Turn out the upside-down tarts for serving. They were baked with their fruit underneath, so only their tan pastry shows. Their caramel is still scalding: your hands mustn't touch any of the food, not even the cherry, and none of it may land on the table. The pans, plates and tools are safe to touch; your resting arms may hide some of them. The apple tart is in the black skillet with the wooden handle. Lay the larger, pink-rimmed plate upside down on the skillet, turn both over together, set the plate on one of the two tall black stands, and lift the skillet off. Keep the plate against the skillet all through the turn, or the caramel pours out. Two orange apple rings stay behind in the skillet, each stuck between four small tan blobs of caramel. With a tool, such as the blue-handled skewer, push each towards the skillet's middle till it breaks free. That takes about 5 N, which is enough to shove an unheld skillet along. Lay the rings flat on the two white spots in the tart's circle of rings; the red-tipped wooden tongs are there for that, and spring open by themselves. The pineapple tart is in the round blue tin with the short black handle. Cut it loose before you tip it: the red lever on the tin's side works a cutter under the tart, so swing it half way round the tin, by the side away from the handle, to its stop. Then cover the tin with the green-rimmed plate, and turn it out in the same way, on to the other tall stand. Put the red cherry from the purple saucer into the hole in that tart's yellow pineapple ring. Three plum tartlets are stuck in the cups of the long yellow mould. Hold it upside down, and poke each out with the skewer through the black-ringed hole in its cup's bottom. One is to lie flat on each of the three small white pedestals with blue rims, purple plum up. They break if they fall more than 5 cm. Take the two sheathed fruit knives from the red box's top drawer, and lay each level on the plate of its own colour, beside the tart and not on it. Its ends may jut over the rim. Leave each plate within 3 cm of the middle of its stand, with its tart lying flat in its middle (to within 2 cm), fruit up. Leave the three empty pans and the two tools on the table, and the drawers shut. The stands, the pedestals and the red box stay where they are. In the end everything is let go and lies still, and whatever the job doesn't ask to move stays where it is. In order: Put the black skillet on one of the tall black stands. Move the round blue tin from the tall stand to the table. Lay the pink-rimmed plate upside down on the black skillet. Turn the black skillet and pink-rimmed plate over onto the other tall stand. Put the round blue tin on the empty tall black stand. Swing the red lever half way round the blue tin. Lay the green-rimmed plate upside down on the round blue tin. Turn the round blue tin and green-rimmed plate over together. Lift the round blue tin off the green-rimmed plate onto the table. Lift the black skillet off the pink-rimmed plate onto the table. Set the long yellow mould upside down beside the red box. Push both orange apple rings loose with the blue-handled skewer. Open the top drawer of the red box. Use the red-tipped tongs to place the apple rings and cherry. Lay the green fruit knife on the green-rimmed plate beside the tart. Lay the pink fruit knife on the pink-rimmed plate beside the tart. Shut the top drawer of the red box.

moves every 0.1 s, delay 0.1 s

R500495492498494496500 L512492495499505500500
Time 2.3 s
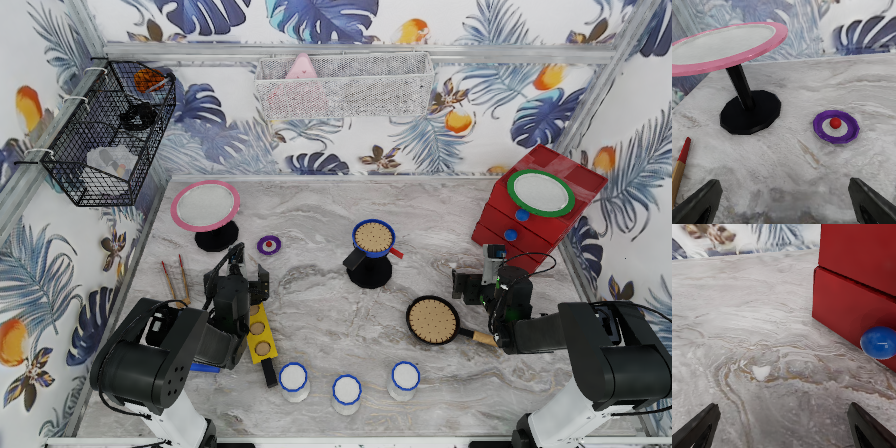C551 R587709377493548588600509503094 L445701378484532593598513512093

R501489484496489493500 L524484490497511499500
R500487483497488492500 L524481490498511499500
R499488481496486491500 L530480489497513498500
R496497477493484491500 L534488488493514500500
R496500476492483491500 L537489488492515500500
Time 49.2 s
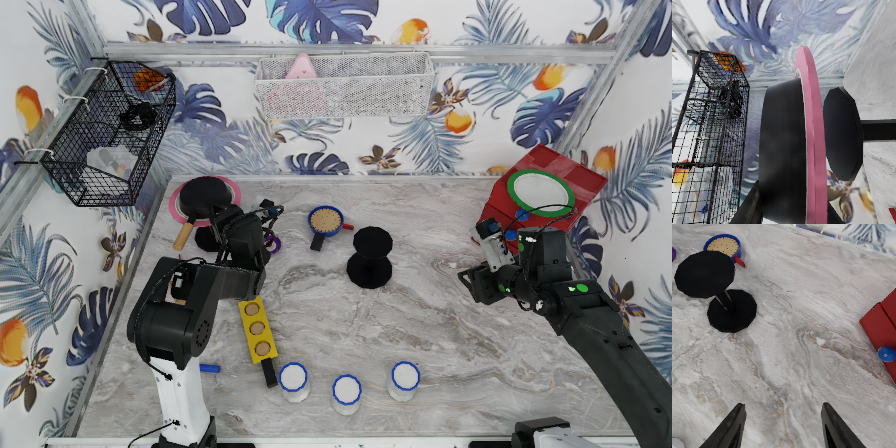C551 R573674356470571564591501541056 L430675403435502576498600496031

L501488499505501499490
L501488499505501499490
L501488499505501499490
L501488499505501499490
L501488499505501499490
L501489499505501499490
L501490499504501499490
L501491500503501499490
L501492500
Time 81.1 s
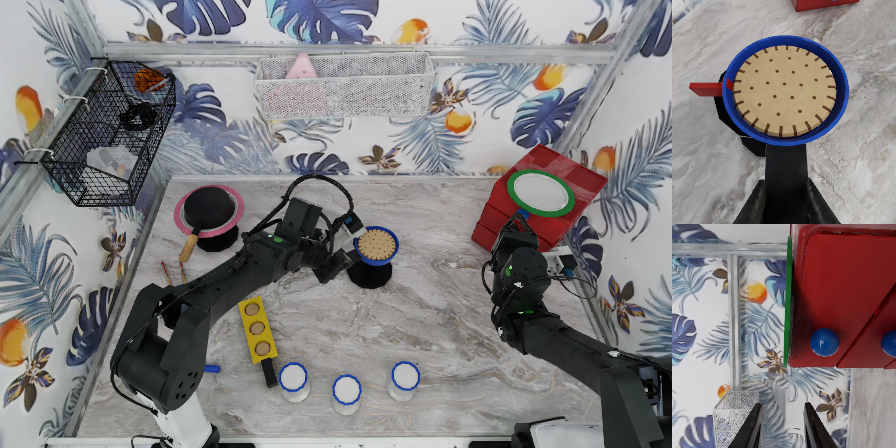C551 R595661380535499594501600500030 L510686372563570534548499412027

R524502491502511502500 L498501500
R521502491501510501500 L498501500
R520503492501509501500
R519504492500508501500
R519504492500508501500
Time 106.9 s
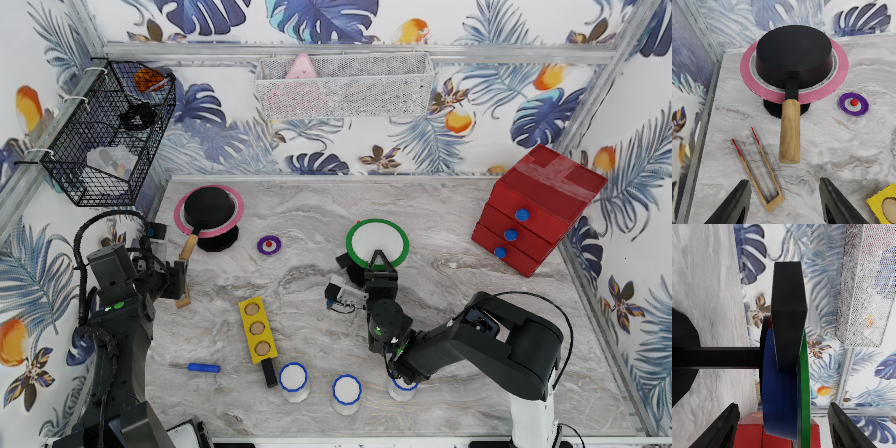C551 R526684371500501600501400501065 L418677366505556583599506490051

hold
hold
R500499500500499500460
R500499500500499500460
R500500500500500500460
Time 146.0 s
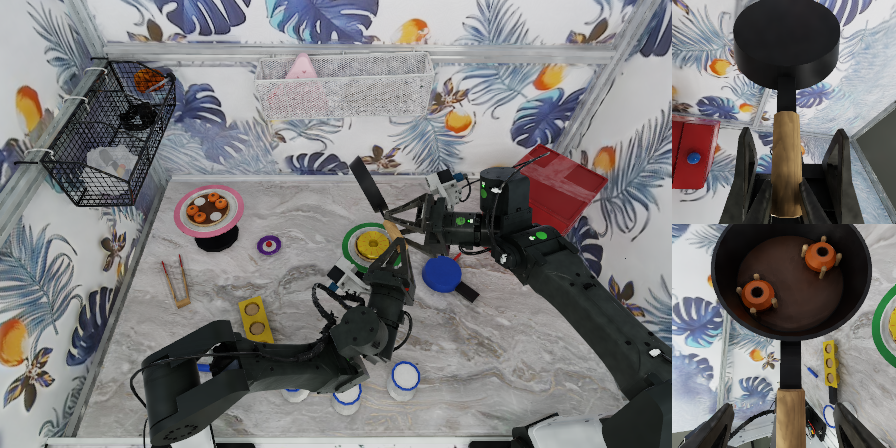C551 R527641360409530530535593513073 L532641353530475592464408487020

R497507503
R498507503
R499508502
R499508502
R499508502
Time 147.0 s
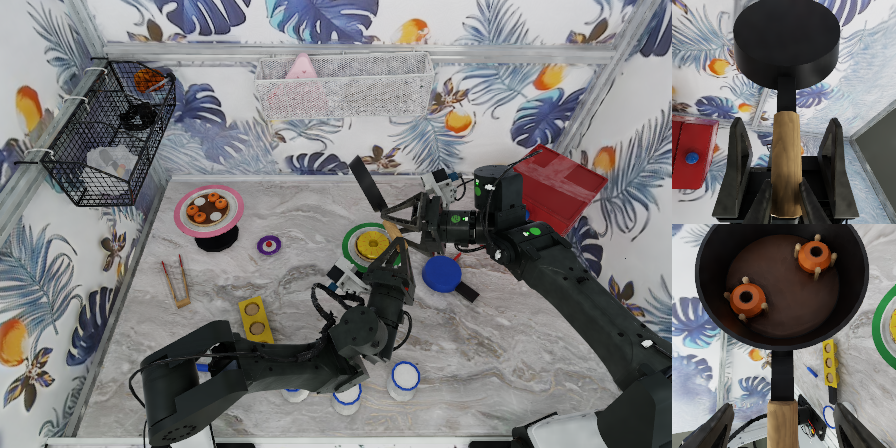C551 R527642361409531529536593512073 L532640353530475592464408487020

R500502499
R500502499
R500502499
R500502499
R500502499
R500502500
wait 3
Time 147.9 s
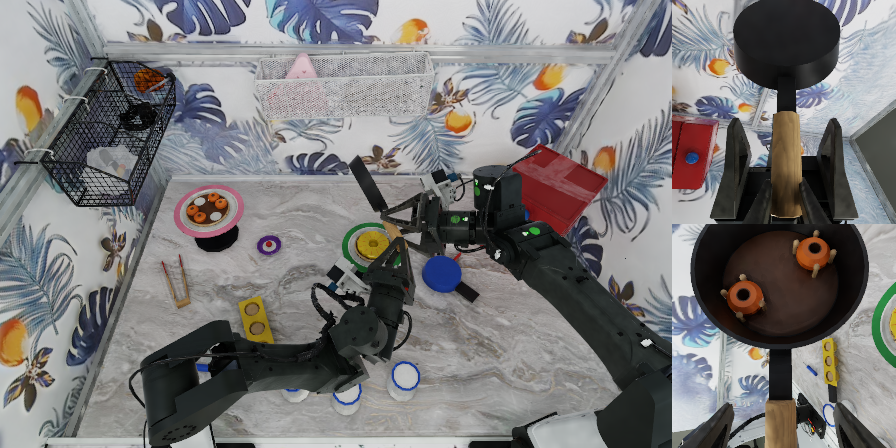C551 R527643360409532528536593512073 L532640353530475592464408487020

hold
hold
R500500500500500500460
R500500500500500500460
R500500500500500500460
R500500500500500500466
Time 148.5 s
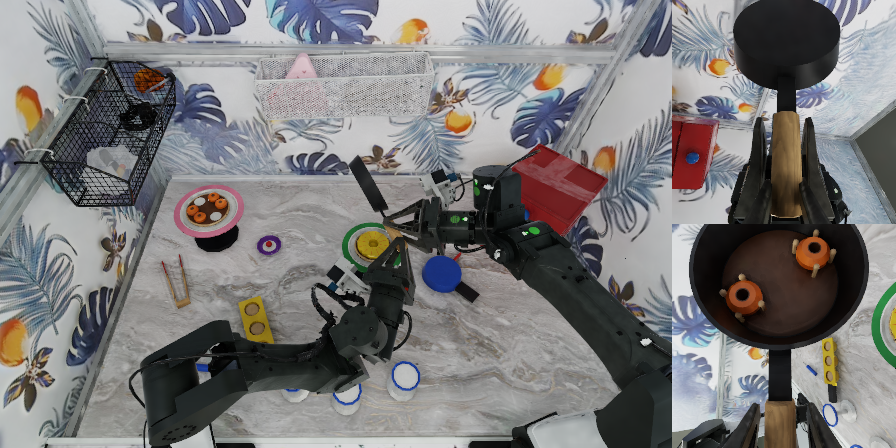C551 R526643360409532528536593512030 L532640353530475592464408487020

R500500500500500500476
R500501500500501500481
R500501500500501500481
R500501500500501500481
L499500500501500499526
L499500500501500499526
L500500500500500499521
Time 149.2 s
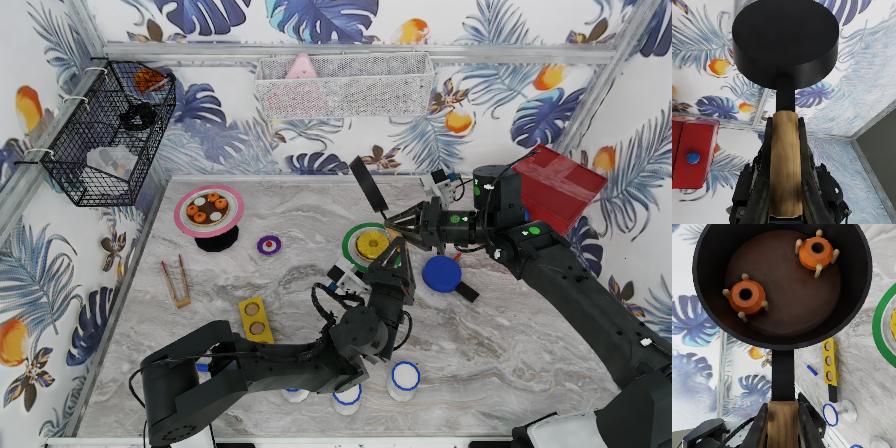C551 R527643360409532527536593511020 L532640353530474592464408486033

L501503500
L501505501
R500497500 L500507501
R500496500 L498510494
R499496500 L496512487
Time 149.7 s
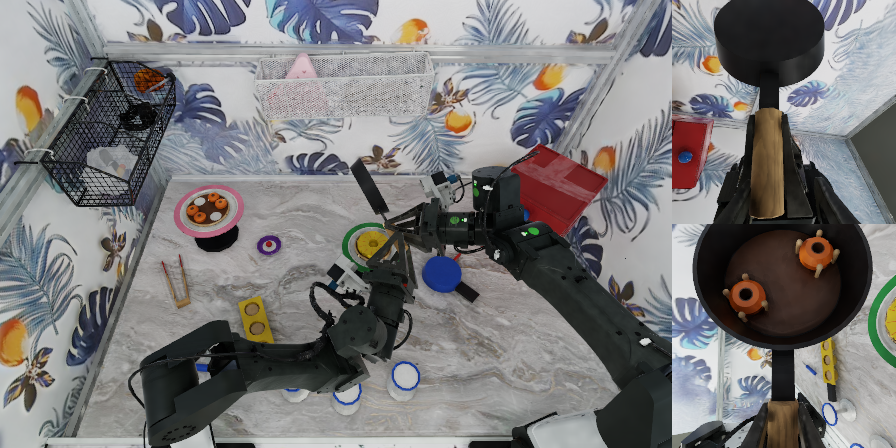C551 R527644360410533528537593510020 L532638353530473591462409485044

R499496500 L493514480
R500496500 L490517475
R501496501 L485522473495500505500
R501496501 L480527473493501509500
R501496501 L478531484489503515500
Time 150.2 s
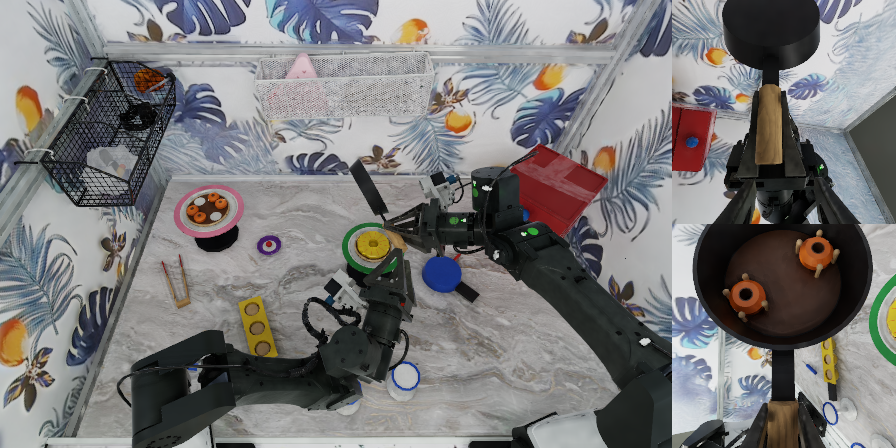C551 R526644360410533527536593509020 L529639342535474590463408487044

R501496501 L481535496486505520500
R501496501 L485543504483508525500
R501495501 L489553506481510528500
R501495501 L489563506479511531500
R501495501 L490569503478513532500
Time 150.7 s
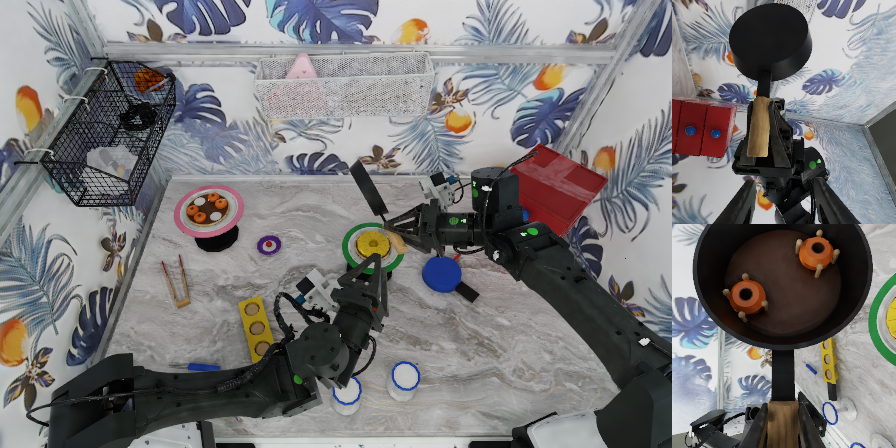C551 R526644360410533527537593509020 L521638341544487589474403499044

R501495501 L487571500478513533500
R501495501 L484569498478513532500
R501495501 L481567496478513531500
R500496500 L478563495478513530500
R492506491506496497490 L477558493479512528500
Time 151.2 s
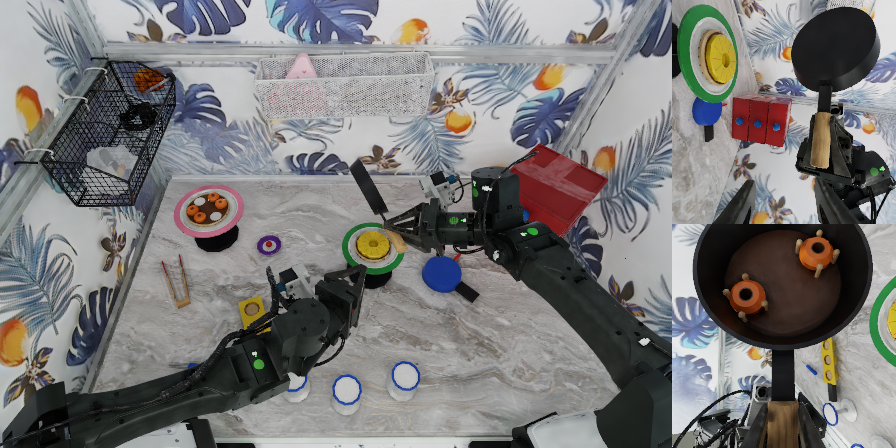C551 R526644360410532528536593510020 L514652342557519580506402519044

R484516483509492493490 L476554490480512527500
R485516483509492493490 L482546490484509522500
R484519480512490491490 L479546490484509522500
R485523480515490489490 L475546490484510523500
R489520484512492491490 L477538493487507519500
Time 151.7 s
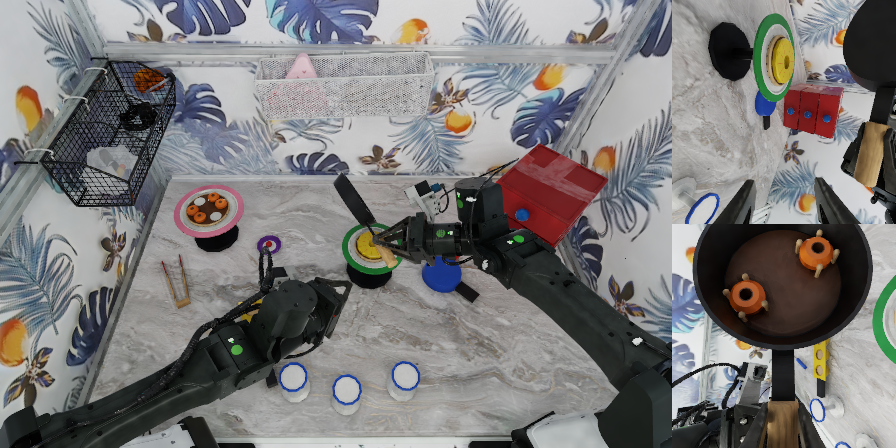C551 R520651355410538522542588522020 L506665340559549564535413534044

R489522482513490490490 L474538489486508519500
R490524483515489489490 L472541486485510521500
R489531482517487486490 L464545486483510524500
R487536479517486485490 L461548484483511525500
R493528487512490488490 L472541485486509520500
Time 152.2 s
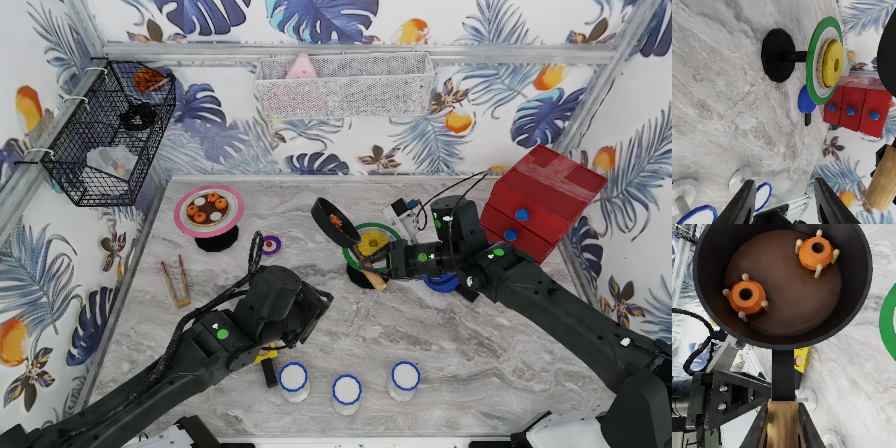C551 R515659349412545516547578542020 L497673338555565552553425539044

R495531491511491488490 L471543483485509520500
R496534492512490487490 L468544482483510521500
R496532492509491488490 L470539486485507519500
R497535491509490487490 L468540483485508520500
R498535493510489487490 L466541480484509520500
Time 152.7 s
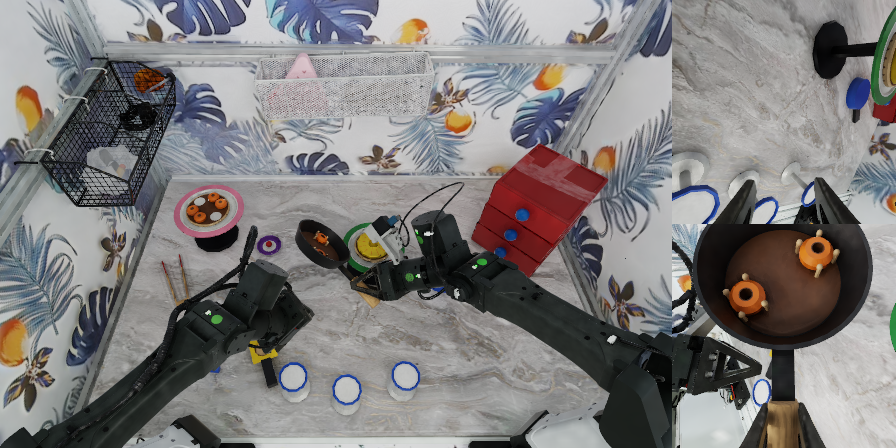C551 R513668345416553514550563559020 L487682334546581537570441541044

R499531493509490488490 L467537483486507519500
R501534493509490487490 L465539480485507520500
R502535493509489486490 L463541477484509520500
R503533493508490487490 L463540478484507519500
R505537494509489486490 L460543475483507520500
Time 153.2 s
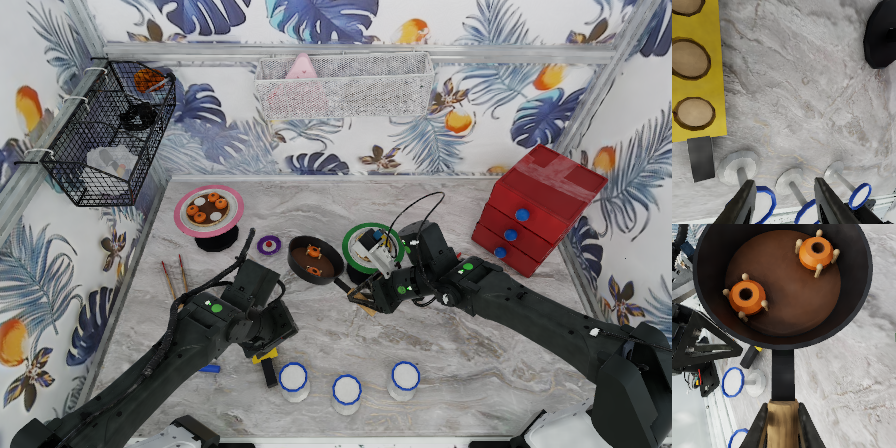C551 R512678344423562513549546574020 L477692331534591524583459538044

R507541494510488485490 L458546470482508521500
R506533495507490487490 L464539473484506518500
R507535497509489486490 L473530477487503514500
R509537498511487485490 L480521483491501511500
R512543500512486484490 L483519485491499509500
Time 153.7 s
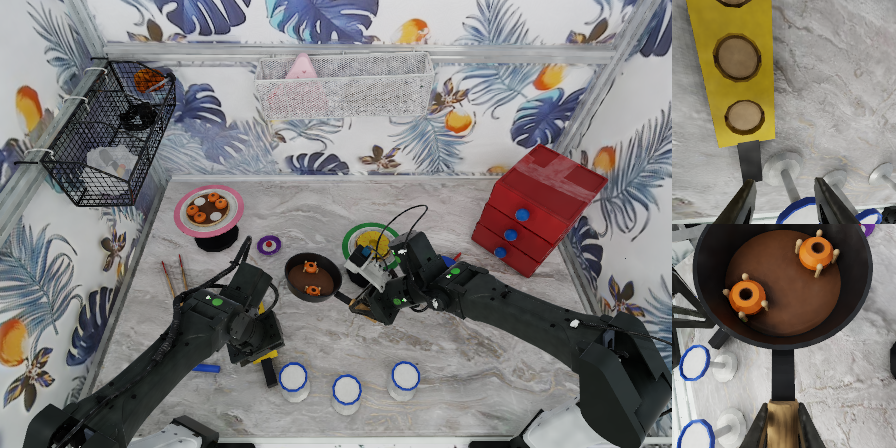C551 R513687344430570513545530584020 L471698327526595514590470533044

R515546501513485482490 L483518485491498509500
R517546505513485483490 L483518485491498509500
R516541507513486486490 L484518485491498509500
R514533507510489489490 L484518485491497509500
R510529505507492492490 L484518485491497509500
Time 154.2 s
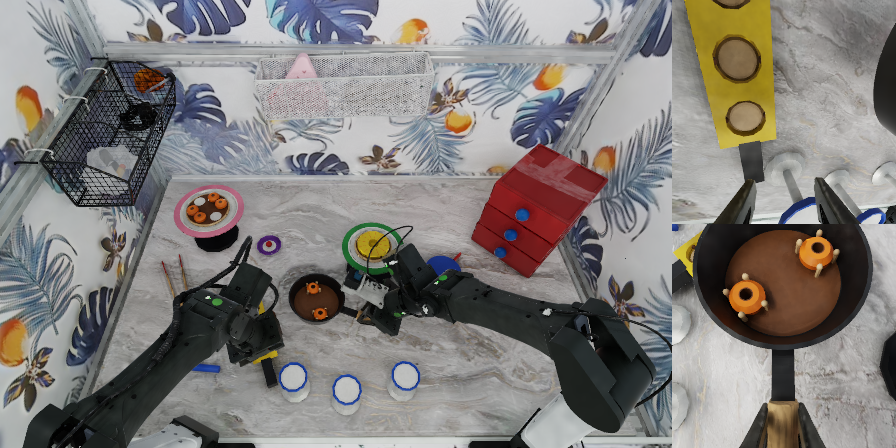C551 R518702345441580514533508594020 L471698327526596514590471532044

R507526504504495495490 L484518485491497509500
R505525502502497496490 L484518485491497509500
R504520500500498497490 L484518485491497509500
R503517499 L484518485491497509500
R502515499 L486516486492497507500
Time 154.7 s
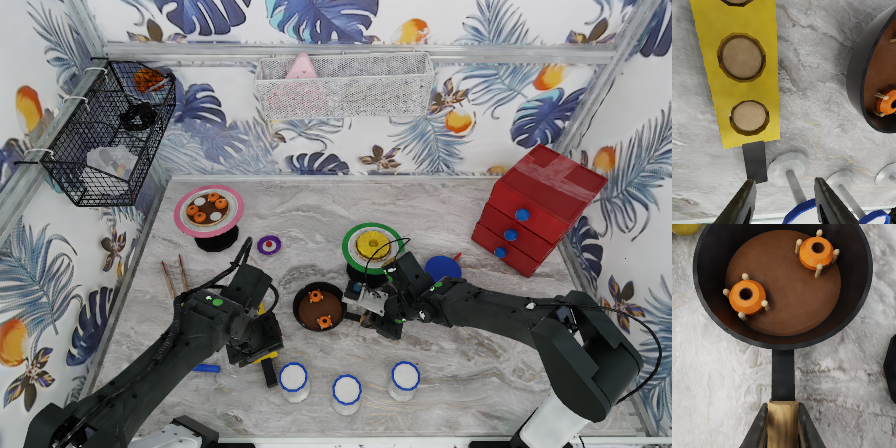C551 R520709347444581516527499596020 L469700325523597511591475533044

R503517498497500498490 L490510491495498505500
R504518497496500498490 L494504496497498503500
R504517496496500498490 L497501499
R504517496496500498490 L498501499
R504516496496500498490
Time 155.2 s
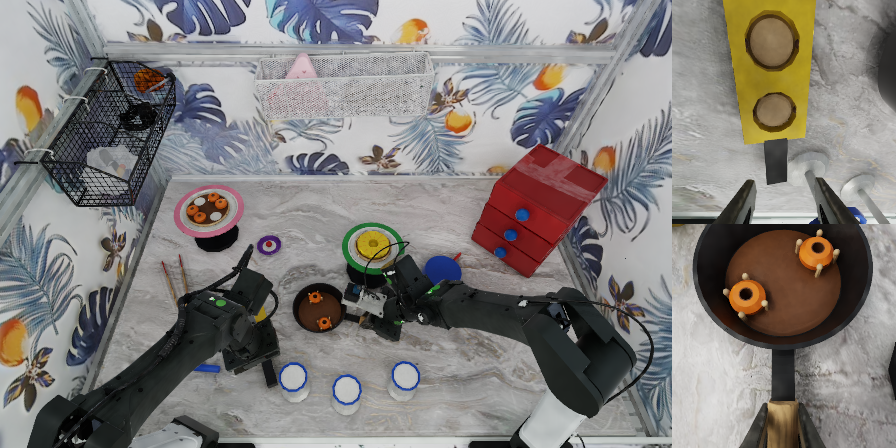C551 R520712348444581517527498596020 L467703323519598507592480534044

R504514496496500498490
R504512496496500498490
R504510495496500498490
R504510495496500498490
R504510495496500498490
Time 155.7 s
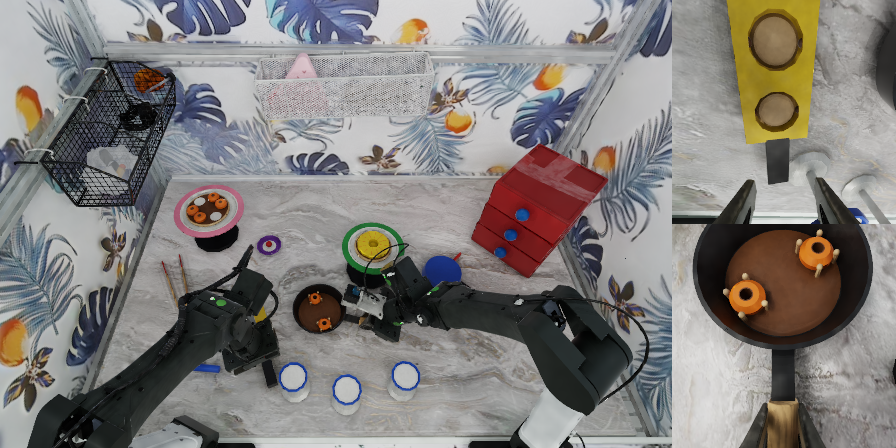C551 R520714348444581517526498596020 L467703323518598507592481535044

R504510495495501498490
R504510494495501498490
R504510494495501498490
R504510494495501498490
R504510494495501498490
R504510494495501498490
R504509495495500498490
R504508495496500498490
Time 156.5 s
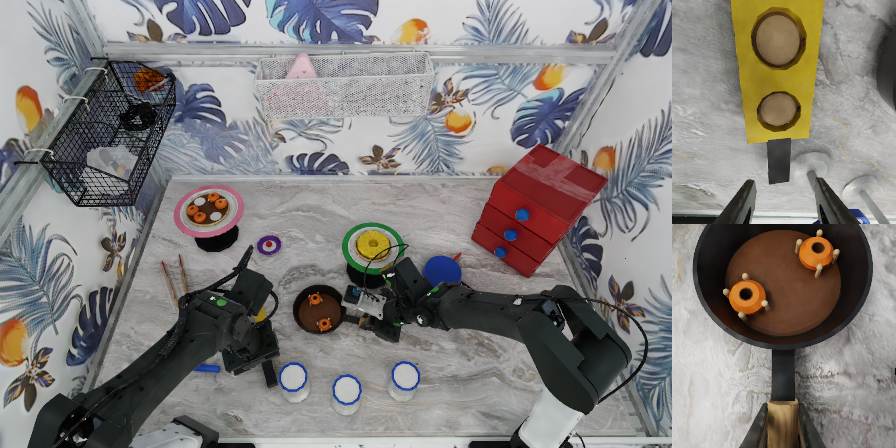C551 R520714348444581517526498596020 L467703323518598506591481536044

R504507495496500498490
R503506495496500499490
R503506495496500499490
R503506495496500499490
R503506495496500499490
R503506495496500499490
R503506495496500499490
R502505495496500499490
R502504495497500499490
R501502496
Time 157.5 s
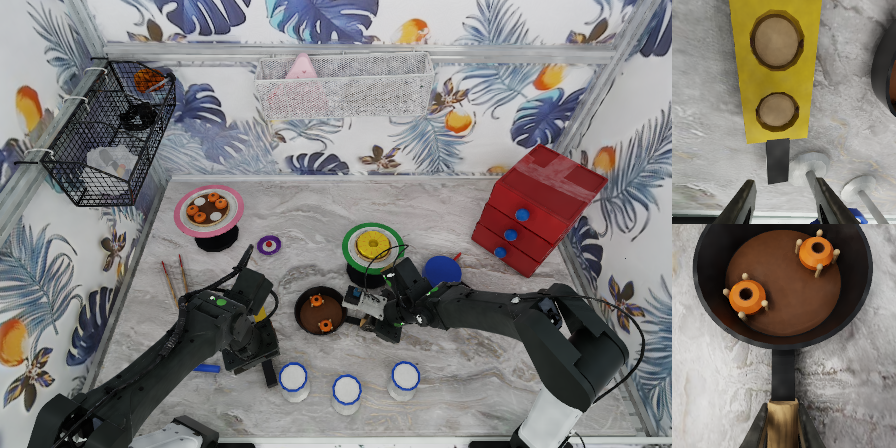C551 R521716347445582515527500596020 L467703323518598507591481536044

R500501497
R500500497
R500500497
R500500497499500500526
R500500497499500500526
R500500497499500500521
R501501498
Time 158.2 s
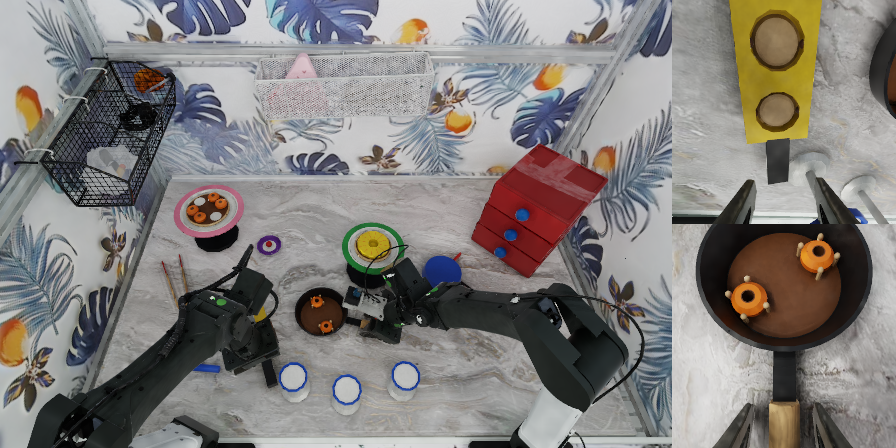C551 R520716347444582515526500596044 L467703323518598507591481536044

R502501498
R502501498
R502501498 L500509500496501502500
R502501498 L501518500492501504500
R502501498 L501517500492501504500
R502501498 L502515500493502504500
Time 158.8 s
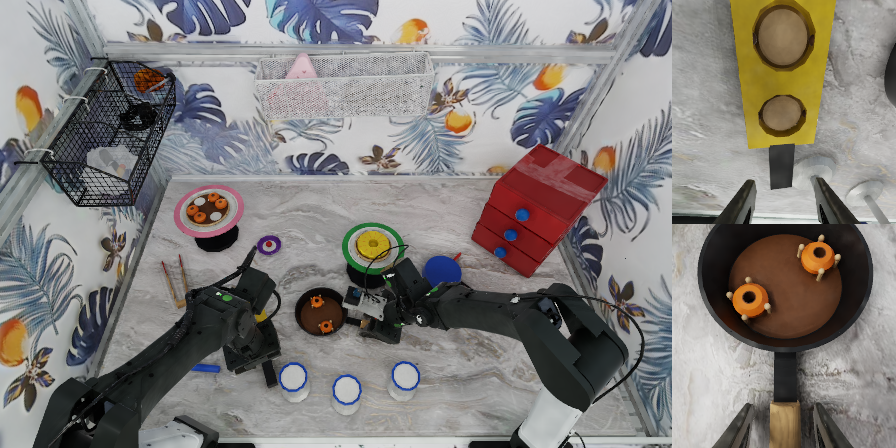C551 R520716347444582515526501596044 L466706323515599500592486537044

R502501499 L503512501494502503500
R502501499 L503513500494502503500
L502510499496502502500
L502508498496502502500
L502507498496502502500
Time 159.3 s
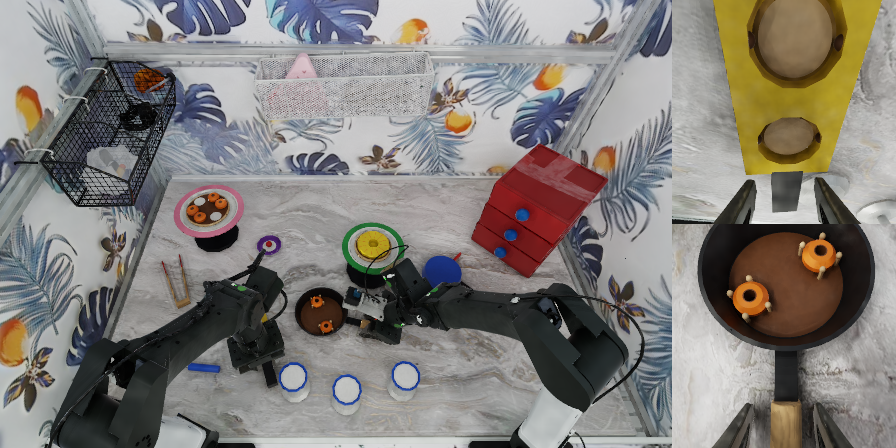C551 R520716347444582515526501596044 L466711323511599492592493538044

L502509497495503502500
L502508496496503502500
L502508496496503502500
L502508497496503502500
L502506497497503501500
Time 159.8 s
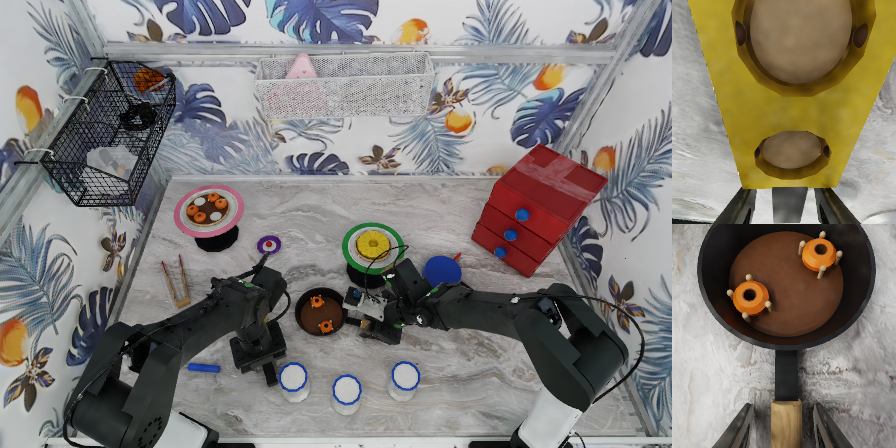C551 R520716347444582514527501596044 L467714323508599485593498538044

L502504497498502501500
L502502498
L502502498
L502502498
L502501498
L502501498
L502501498
L502502497
L501502497
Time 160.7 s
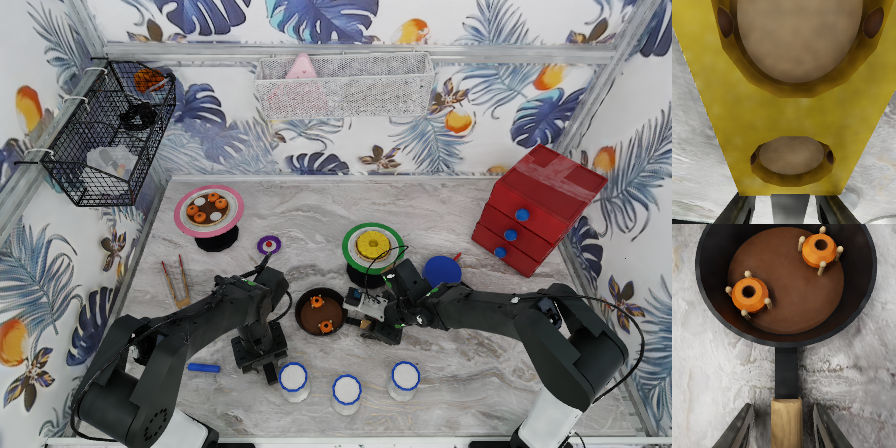C551 R521716347445582514527501596044 L467715323508598484593499538044

L501501497
L500501497
L500501497
L500501497
L500501497
L500501497
L500501497
L500501497
L500501498
L499501498
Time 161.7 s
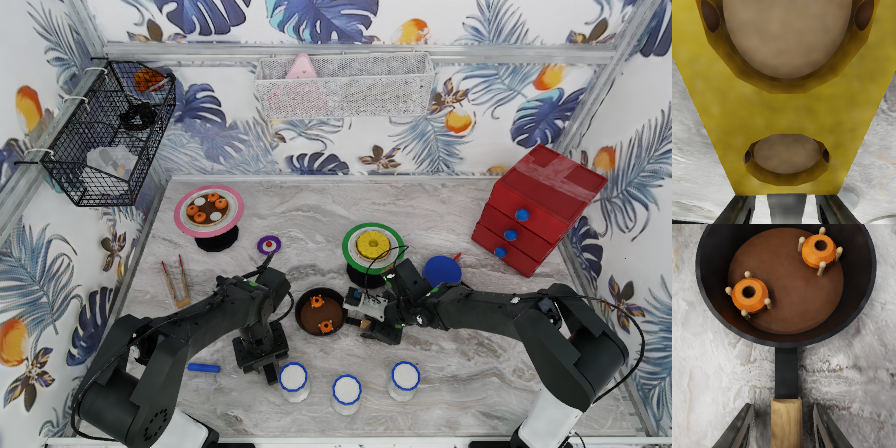C551 R521716347445582514527501596044 L467715322507598484593499536044

L499501498
L499501498
L499501498
L499501498
L499501498
L499501498
L499501498499501500460
L499501498499501500460
L499501498499501500477
L500501499500500500479
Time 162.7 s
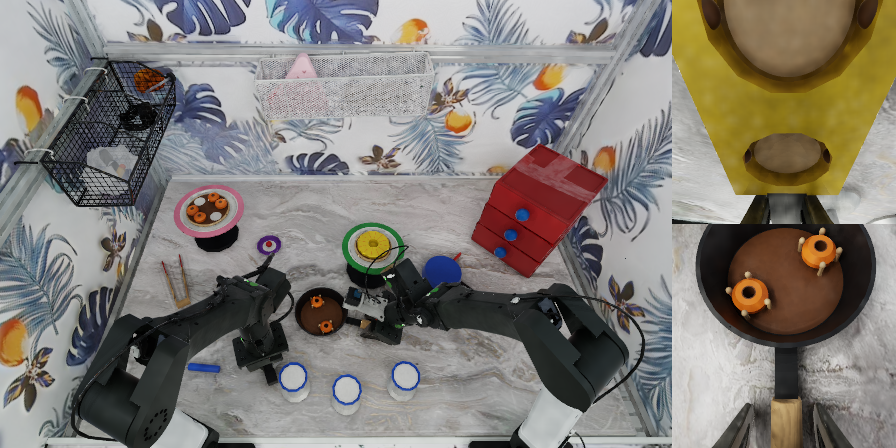C551 R521716347445582514527501596044 L467715322507598484593499536021

L500501499500500500479
L500501499500500500479
R504494499 L500494499
R507488498 L500487499
R512482496 L500478499
R515479495 L500470500
R512475485495501502500 L499459500506498496490
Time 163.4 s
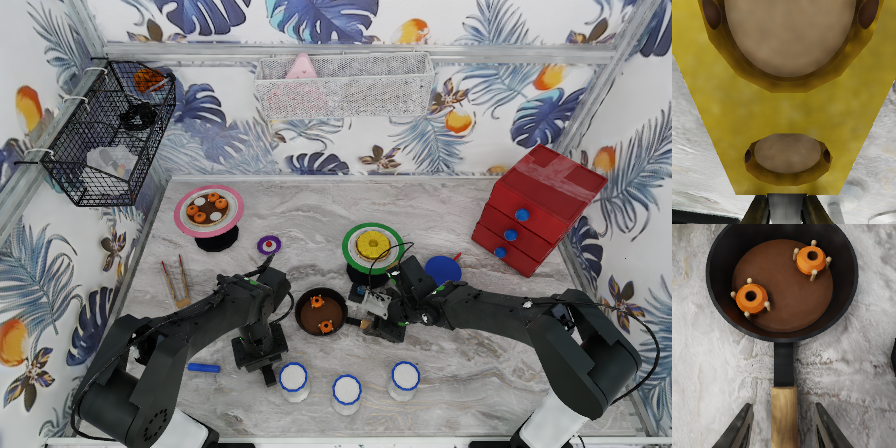C551 R523711347444582516528500596044 L467713321506598482593501536021

R507471476491502505500 L496452496510497494490
R498471468486504510500 L494454493514495491490
R491474464482506513500 L495458492516494489490
R486478464480508515500 L498464495517493486490
R483478464479508517500 L501469495517492485490
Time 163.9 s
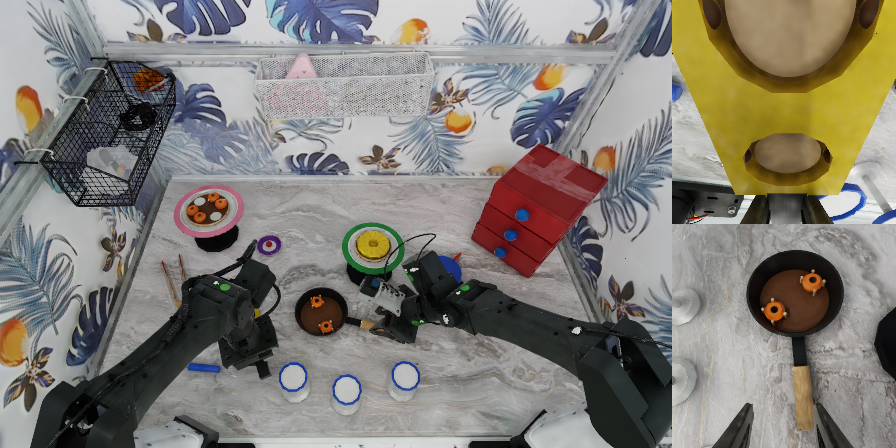C551 R524699340437577514534510594044 L465697320515599499592487536021

R483475468479509518505 L506471498516492483490
R482471473480510519505 L511469501517492482490
R481468476481510520507 L515467505517493480490
R482467478481509520505 L518465507517493479490
R483466480481509521506 L521463511518494477490
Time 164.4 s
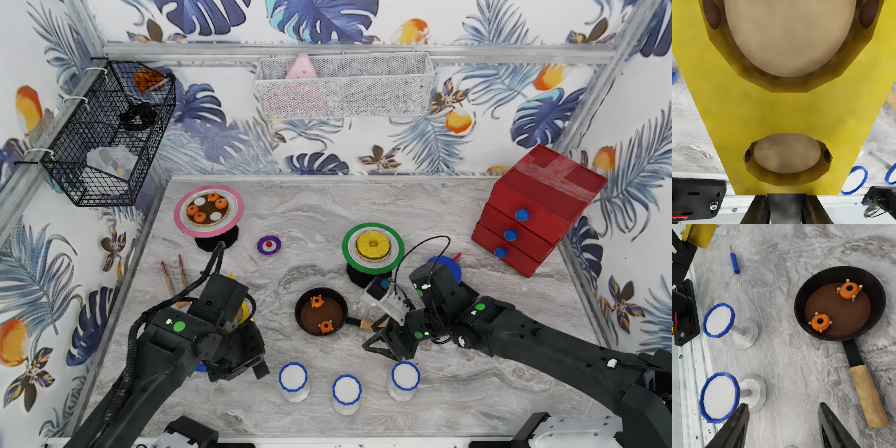C551 R520689327423563507540541582053 L467685317533592522584461538021

R484465482481510521500 L524460513518494476490
R485465484482510521506 L527458515518495475490
R486464486482509521505 L530455516519496474490
R488463489483510521507 L533453517519498473490
R490462491483510521505 L535451517519498472490
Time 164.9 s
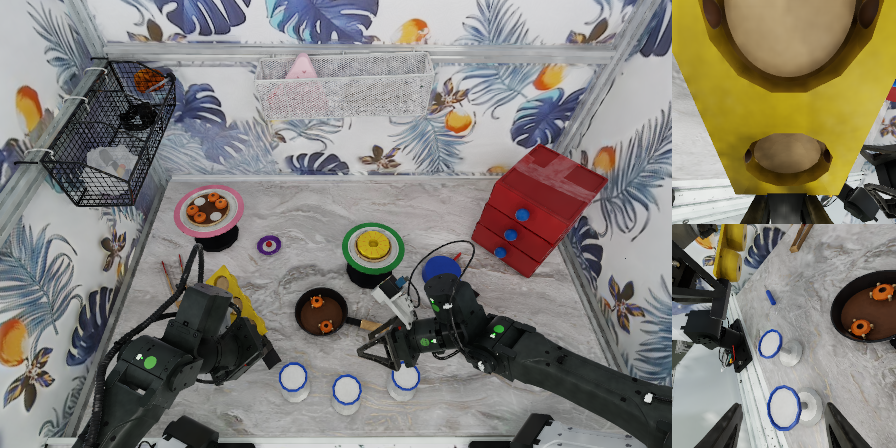C551 R517679320412548506539564566061 L473675319549579538571439536021

R491461492483510521506 L536448518519499471490
R492460494484510521500 L537445519520499470490
R494461496484510521507 L537443519520500469490
R496461499484510521505 L538440519520500468490
R499461502484511521506 L537438519521501467490
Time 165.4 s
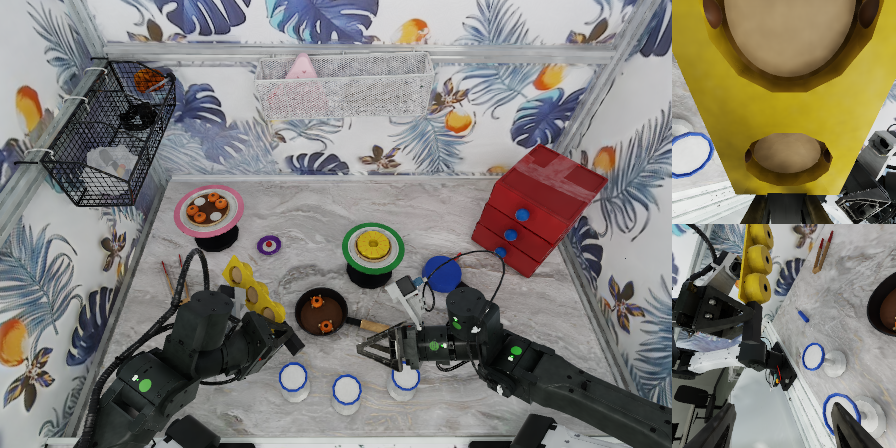C551 R515667315404527511528585544072 L485664322568555548549417526021

R500460503484511521500 L537436518521501466490
R502460504484512521500 L536434517521502465490
R503459506484512521500 L536431516521503465490
R504463508486511519500 L533435516520503467490
R504467509488510517500 L528440514519503470490
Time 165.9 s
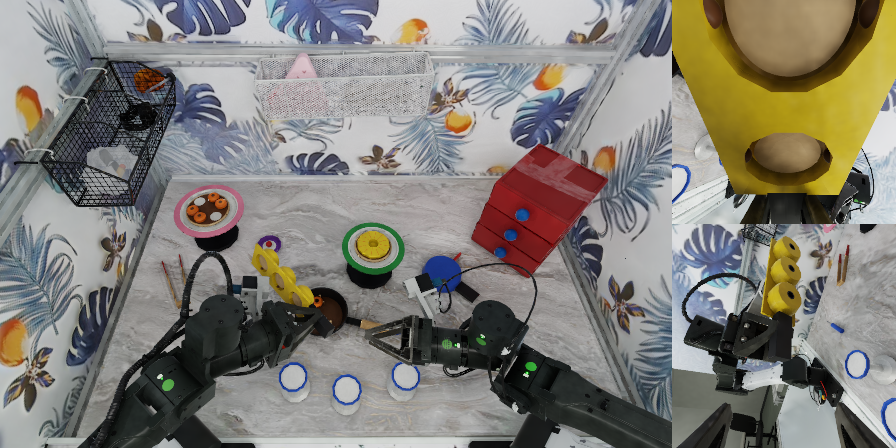C551 R517655314402508519512597522076 L498656326582529549524404516021

R504473509490509515500 L522443511519502473490
R503479507493507512500 L516445507518502476490
R503481507494506510500 L509448503516501480490
R503482507496505509500 L503452501515500484490
R503482507496505509500 L500458499513500487490
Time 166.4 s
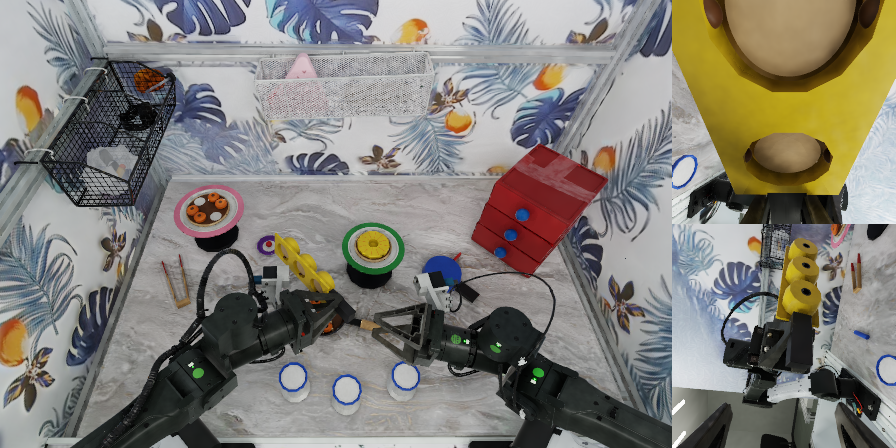C551 R518650316404500527503599510076 L505652330586515549511401511021

R503482507497504508500 L499464499512500489490
R504482507497504508500 L499466498511501490490
R504482507498504508500 L499467498511501490490
R503483506499504507500 L499468498510501490490
R502485506501504506500 L499468498510501490490
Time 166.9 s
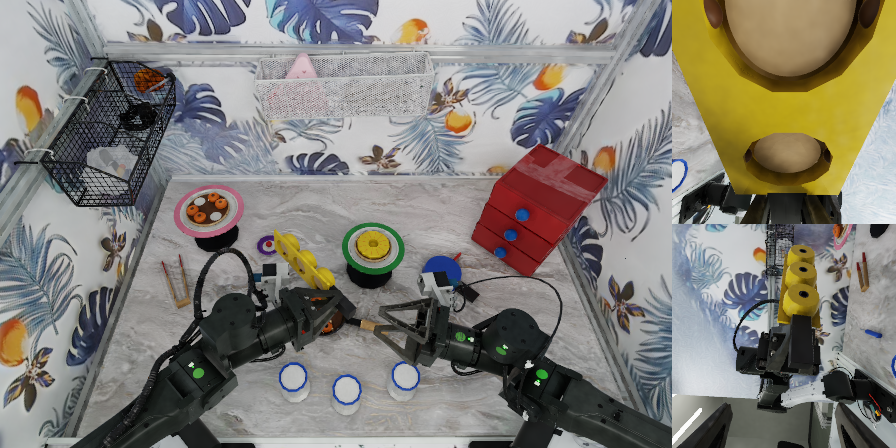C551 R519647316405496530497600503076 L505650330586512550508401509021

R501487505502503505500 L499469498510501491490
R500488504503502504500 L499469498510501491490
R500489504503502504500 L499469498510501491490
R500489504503502504500 L499469498510501491490
R500490504503502503500 L499469498510501491490
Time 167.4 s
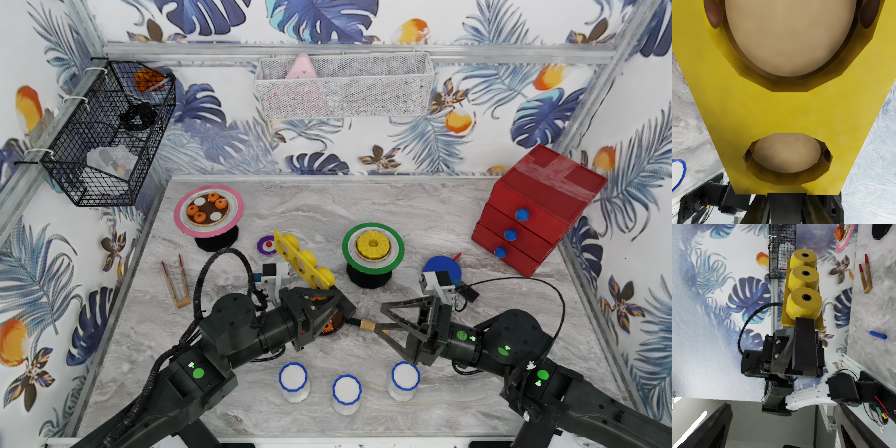C551 R519646317405495531495600502076 L505650330586511550508401509021

R500490503503502503500 L499469498510501491490
R500491503503502503500 L499470498510501491490
R500491503503502503500 L499473497509501492490
R500491504503502503500 L500478497507501494490
R500492504503502503500 L500484497506501495490
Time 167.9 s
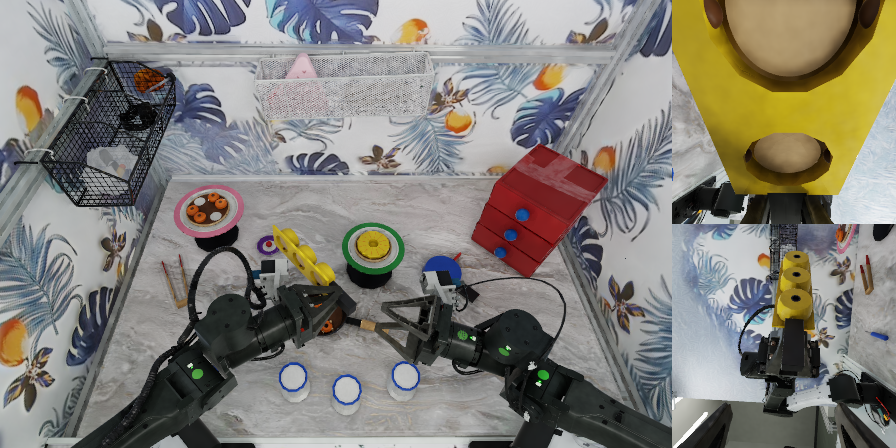C551 R520646317405495531495600502076 L505646330586506550504400505021

R500491504503502503500 L500486498505501496490
R500491504503502503500 L500486499505500496490
R500492503503502503500 L500487498504500496490
R500492503503501503500 L500487499504500496490
R500492503503501503500 L499487499504500496490
R500492503503501503500 L499487498504501497490
R499492503503501502500 L499487499504501497490
R499492503502501502500 L499487499504500497490
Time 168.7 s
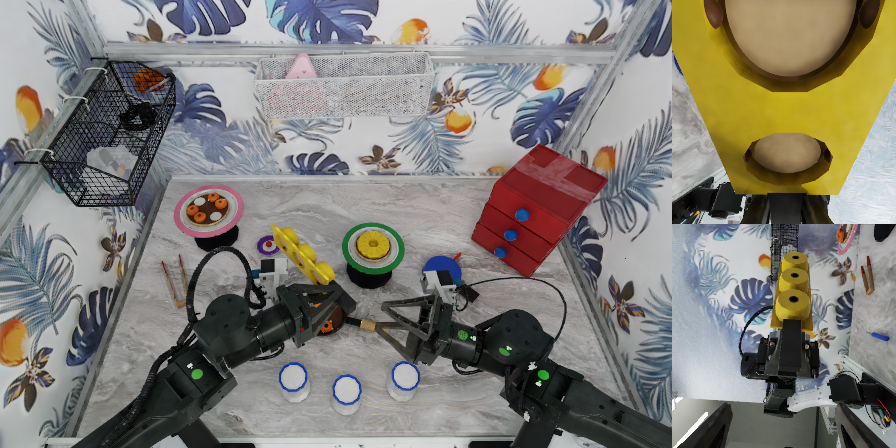C551 R520645317405494532494600502076 L505645330586505551503400504021

R499494503502501502500 L500487498504501497490
R499494502 L500488498504501497490
R499494502 L500487498505500497490
R499494502 L500488498504501497490
R499495503 L500487499504500497490
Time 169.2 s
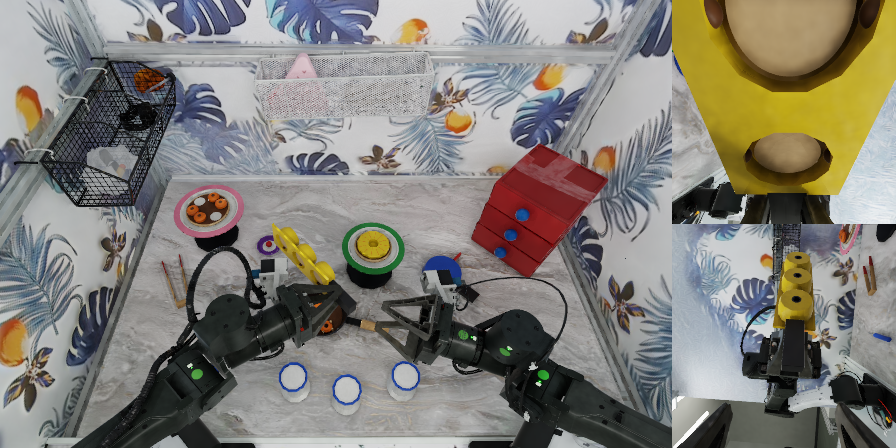C551 R520645317405493532494600503076 L505645330586505551503400504022

R499495503 L499487499504500497490
R499495503 L500487498504500497490
R499495502 L499487499504500497490
R499495502 L499487499504500497490
R499495502 L499487499504501497490
R499495503 L499487499504500497490
R499495503 L500488499504500497490
R499496503 L500488498504501497490
R499496502 L499487499504500497490
R499497502 L499487499504500497490
R499497503 L500487499504500497490
R499497503 L499487499505500497490
R499497503 L499487499504500497490
R499497502 L499487499504500497490
R499497502 L499487499504500497490
R499497503 L499487499504500497490
R499497503 L499488499504500497490
R499497502 L499488499504500497490
R499497502 L500489499504500497490
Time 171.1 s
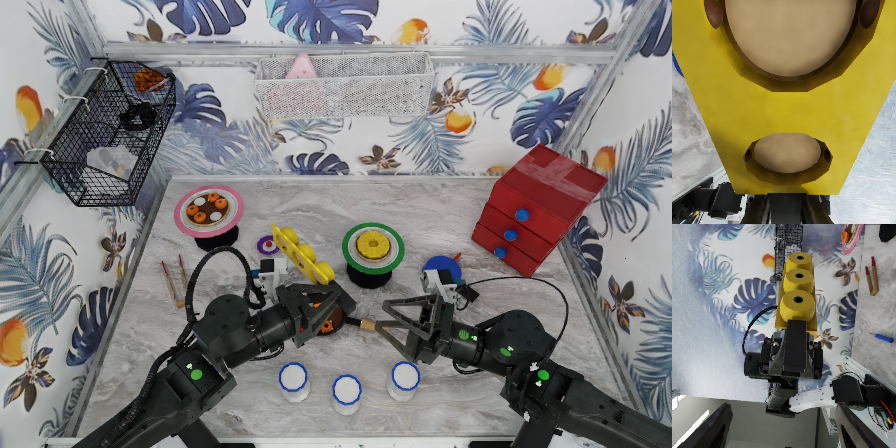C551 R520644317405492531493600503076 L505645330586504551503400503022

R499497503 L500490500504500497490
R499497503 L500491500503500498490
R499497503 L500493500503500498490
R499497502 L500494500
R499497502 L500494500
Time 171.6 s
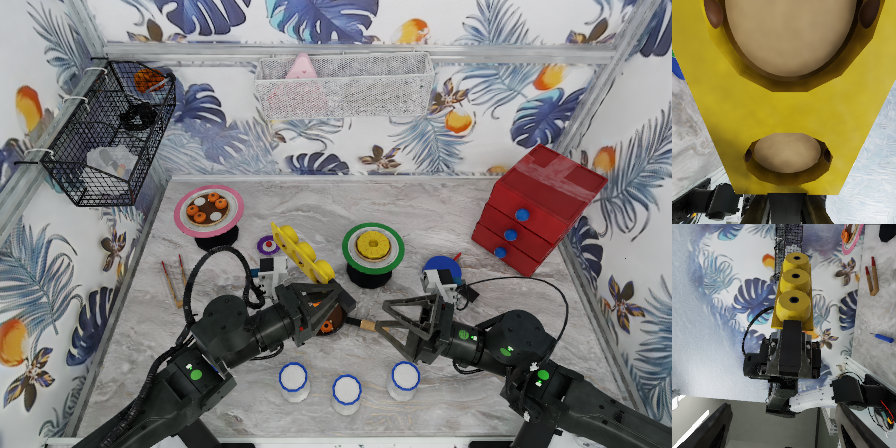C551 R520644317405492531493600503076 L505644330586502551501400502022

R499497503 L500494500
R499497503 L500494500
R499497502 L500495500
R499497502 L500496500
R499497503 L500496500
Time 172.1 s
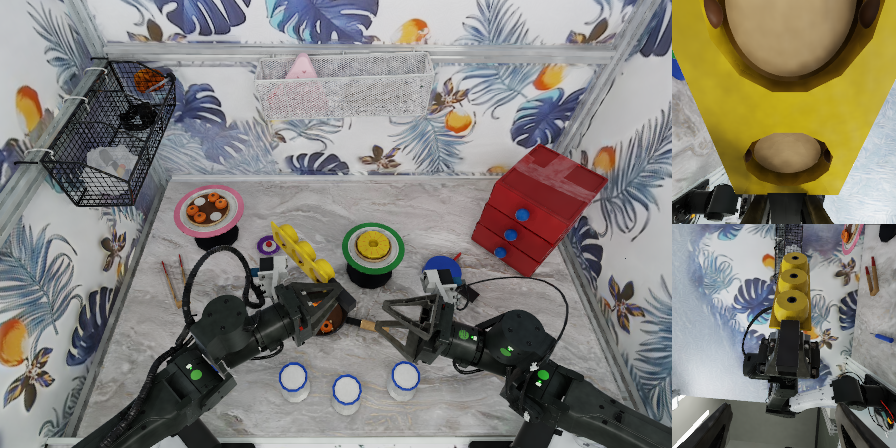C551 R520644317405492531493600503076 L505643330586501551501400501022

R499497503 L500497500
R499497502 L500498500
R499497502 L500498500
R489497508500500499500
R480497513499498498500
R482493512
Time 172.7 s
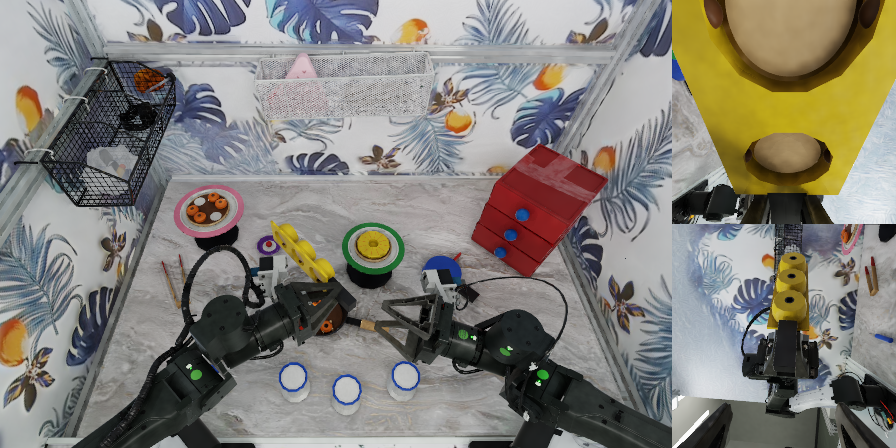C551 R518645318405494532495600502076 L505643330586501551500400501022

R481490510500498499500
R484486506501497500500
R482483506501497501500
R486488503
R487492501
